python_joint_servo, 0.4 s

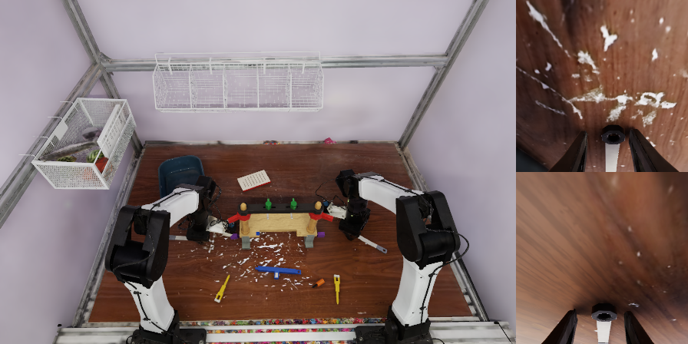R joints 12 113 75 -60 6 -42, 317 -263 16, -12 -15 -98, 81 -59 -1, 42. L joints -13 104 65 -49 -6 81, 310 249 17, 2 8 -100, -100 7 -1, 41. Camera -121 63 886, 63 -1 -78, -1 -100 0
right.servo_j([0.202, 1.967, 1.302, -1.043, 0.107, -0.741])
right.gripper.move(0.042)
left.servo_j([-0.222, 1.823, 1.128, -0.862, -0.100, 1.406])
left.gripper.move(0.041)

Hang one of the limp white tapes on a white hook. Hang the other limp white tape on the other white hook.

right.servo_j([0.191, 1.967, 1.304, -1.024, 0.095, -0.753])
left.servo_j([-0.224, 1.823, 1.104, -0.846, -0.101, 1.405])
left.gripper.move(0.042)
